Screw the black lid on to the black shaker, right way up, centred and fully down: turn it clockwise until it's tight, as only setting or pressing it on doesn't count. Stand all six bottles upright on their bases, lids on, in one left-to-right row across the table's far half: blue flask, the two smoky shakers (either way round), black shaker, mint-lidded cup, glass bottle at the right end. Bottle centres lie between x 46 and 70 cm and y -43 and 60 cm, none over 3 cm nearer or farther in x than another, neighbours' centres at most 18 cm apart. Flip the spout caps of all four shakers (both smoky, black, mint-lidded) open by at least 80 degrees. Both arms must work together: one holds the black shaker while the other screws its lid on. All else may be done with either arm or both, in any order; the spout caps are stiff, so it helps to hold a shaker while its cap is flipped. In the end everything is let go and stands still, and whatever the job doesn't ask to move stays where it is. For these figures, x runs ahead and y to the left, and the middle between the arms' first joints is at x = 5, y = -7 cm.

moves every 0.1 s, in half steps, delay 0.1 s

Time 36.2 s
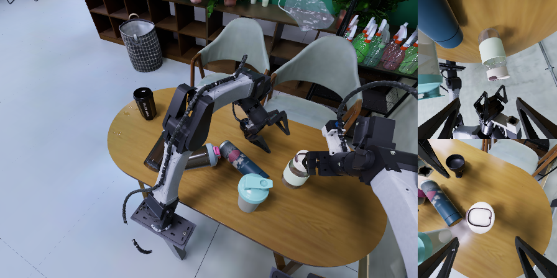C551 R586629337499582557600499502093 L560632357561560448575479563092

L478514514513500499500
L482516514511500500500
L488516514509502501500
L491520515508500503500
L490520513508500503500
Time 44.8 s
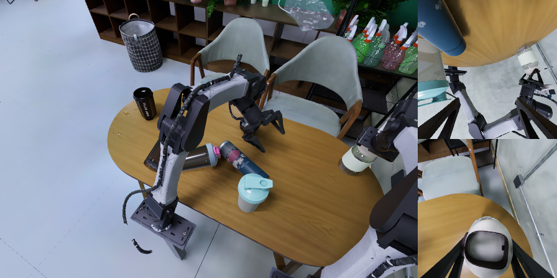C551 R643639358537582544575502434066 L557633359561562451575474561092

R519550488493508499490
R518554486491508499490
R517554484491508499490
R517548484491508499490
R517542484491508499490
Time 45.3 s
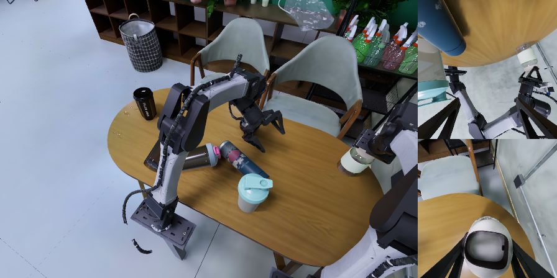C551 R643642359538581545575502434066 L557633359561562451575474561092

R516542482490508502490
R515542480490508502490
R514540481488508503490
R509540481488506503490
R503540481487504506490
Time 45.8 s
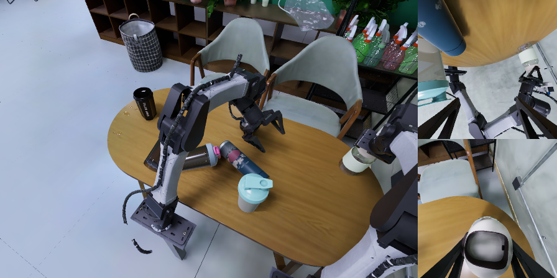C551 R645642359540579546574501433066 L557633359561562451575474561092

R498540479487502506490
R496540480486502508490
R496538480486502508490
R494538481486502508490
R494538481486502508490
R494538481486502508490
R494538481486500508490
R493538479486500508490
R494538481486500508490
R500500500500500500490
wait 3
R499500498 L496506502511512495495
R500498500 L490514502520524491495
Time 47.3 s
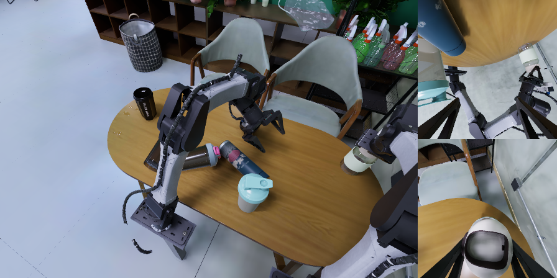C551 R646642359542578546573501432066 L557633358561562451575474561091

R499498498500500500514 L486518504529534487500
R499498498500500500505 L483520507538540486500
R499498498500500500520 L482516510543542484500
R496488502502498499512 L482514510544544481500
R484458494504498498509 L482514510542546482500
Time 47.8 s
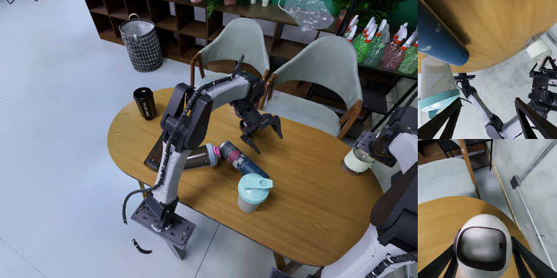C551 R647645358542580543572500431082 L555637358556565449582461542088

R472434486506496499500 L483516512542548482500
R460412474506496499500 L483516512541546484500
R453388466509496496500 L482514510538544486500
R453390468509496496500 L484510509532538488500
R464422478507498497500 L485510511531540487500
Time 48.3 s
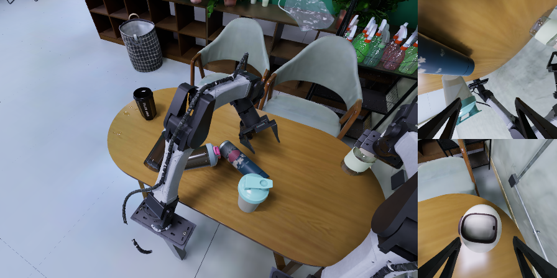C551 R645638354542580543572499430086 L553640359550569449584448512088

R474456490 L485512511533542486500
R478474501 L483514512535546485500
R480474504504496500500 L482514510537550484500
R481472506506496499500 L482512510537552484500
R483470507508496499500 L482512510537552484500
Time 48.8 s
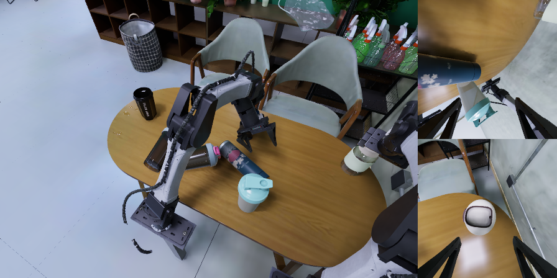C551 R642634351542580542571499430086 L551642359544573448579441483088

R488470507508496499500 L483512507537554484500
R493476505506498499500 L485512506535554485500
R498488505 L487512506535556485500
R500496504 L487512506533556486500
R501498506 L486510504533558486500
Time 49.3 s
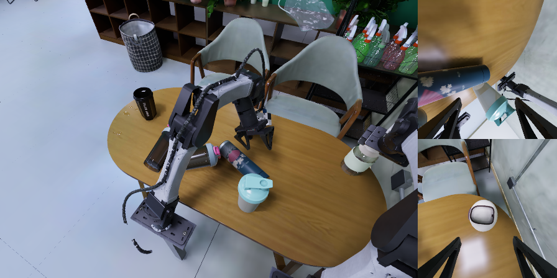C551 R641630351543579544572500431086 L549644360537578450564439452088

R502496506 L489510500531560487500
R502498504 L490508498531560487500
L490508498529560487500
R501504502 L490508498530560489500
R501506502 L491508499530560489500
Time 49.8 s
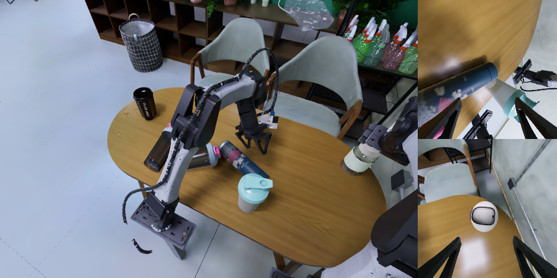C551 R641629351542579545572501431086 L547646359529583452540444427088

R501506502 L491508499528560490500
R500506500 L491508499528560490500
R500506500 L494506501529560492500
R500506500 L494506501527560493500
R500506500 L495504498528562494500
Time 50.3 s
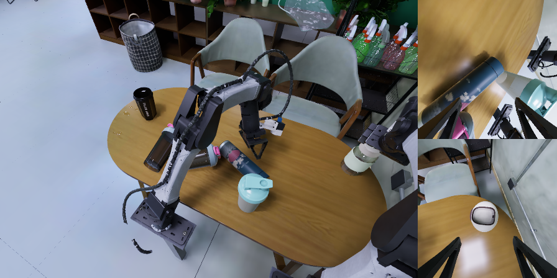C551 R641629351543579545572501431086 L545648357519588456510454412088

R500506500 L493504499528562494500
R500506500 L493504499529560496500
R500506500 L494502501529560496500
R500506500 L496502500531560495500
R500506500 L496500500532560497500
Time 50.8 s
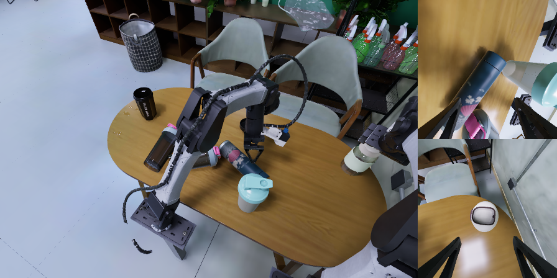C551 R641629351542579545572501431086 L544650355509592462482464408088

R500504500 L496496500533558496500
R500504500 L499490503537558495500
R500504500 L498486505539556494500
L501484508541556493500
L504484509543554494500
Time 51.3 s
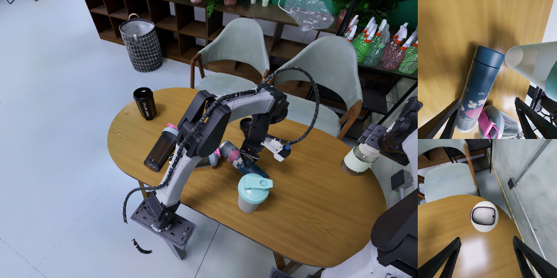C551 R641629351542579545572500431086 L542654352496596473454474415088

L505486511546552495500
L506488515549550496500
L510488518553546497500
L512484523541532495500
L515478524532520493500
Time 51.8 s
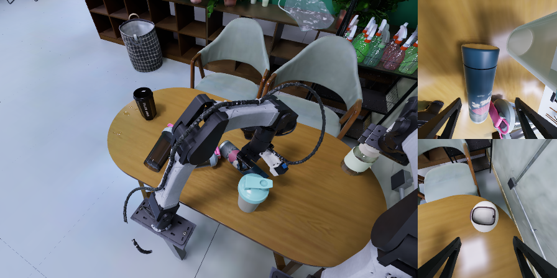C551 R641630351542579545572500431086 L541657349489599497429490431088

L515474524522512490500
L509474520516508491500
L508474514512506493500
L507474512512506493500
L506476508510504493500
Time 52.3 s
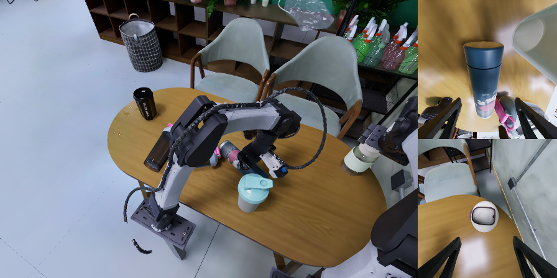C551 R641630351542579545572500431086 L542657351489599504425495434088

L505484507507502495500
L503494503
hold
L502504499
L502504499
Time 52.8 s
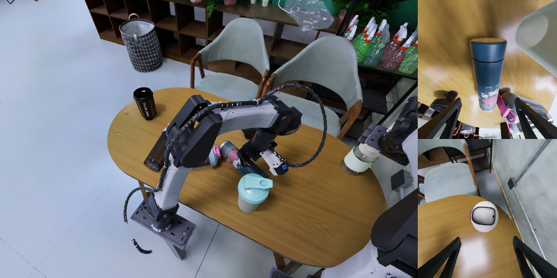C551 R641630351542579545572500431086 L542653352493599509424500435088

L502504499
L502504499
L502504499
L502504499
L502504499
L502504499
L502504499
L496534502
L493564505
L490572507
L494570507
L498562512
L497554512
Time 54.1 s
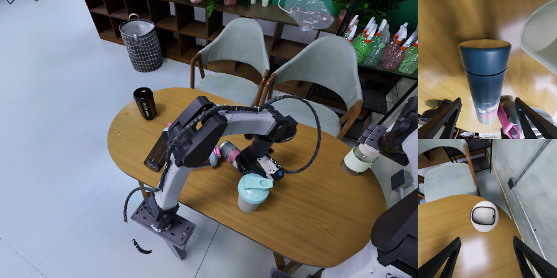C551 R641630351542579545572500431086 L541663352492599509423499436088

L494548511
L496536511
L494530507
L493524505
L491522504
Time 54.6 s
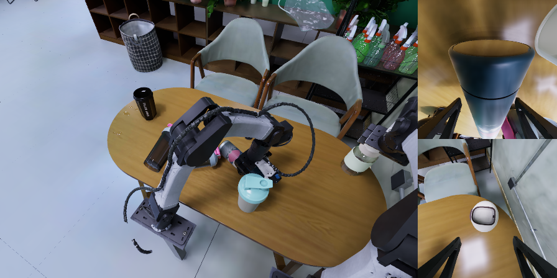C551 R641630351542579545572500431086 L541669353493599510423501436088

L490518502
L487516501
L486514502497500503460
L485514500497500503460
L485512500497500503469
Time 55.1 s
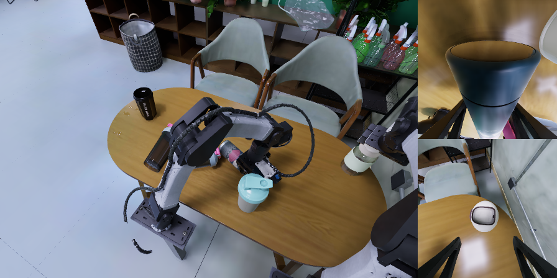C551 R641630351542579545572500431086 L542670353494599510423502436067

L487512501497500503475
L489512500497500503475
L489512500497500503475
L489496500
L489480500
L489452500
L489422500
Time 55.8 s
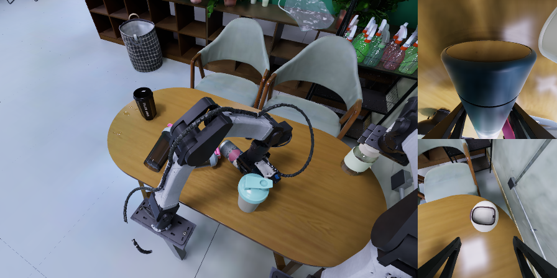C551 R641630351542579545572500431086 L541670353493599509423501436065

L497424499
L499438498
L496456495
L497460497
L502462499
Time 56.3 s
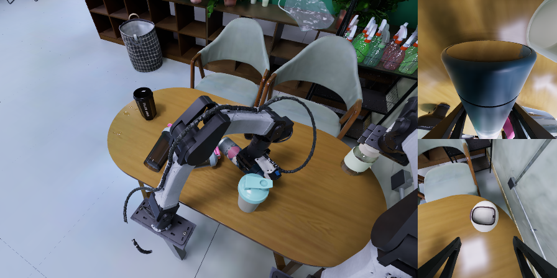C551 R641630351542579545572500431086 L540665354490599507423497436065

L503462501505500496490
L505464502504500494490
L504470500504500494490
L503480501
L502492499
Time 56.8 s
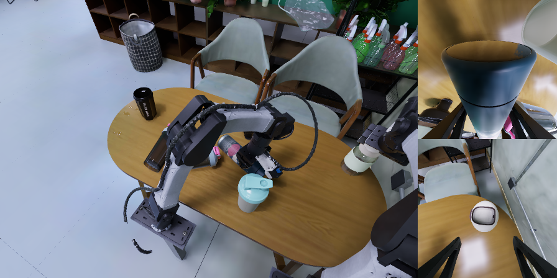C551 R641630351542579545572500431086 L540661354492599508423499436065

hold
L503504501
L503504501
L503504501
L503504501
L503504501
L503504501
L501504502
L501504502
hold
L504470524510500489490
L505436548519498479490
L501418574519488468490
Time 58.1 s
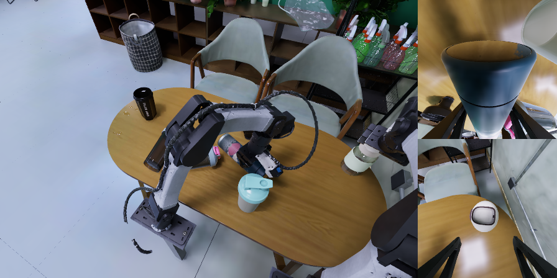C551 R641630351542579545572500431087 L540660354494599509423501436065

L495406594520478461490
L491416600515472459490
L489434592509470459490
L499458557504482468490
L501460554503480466490
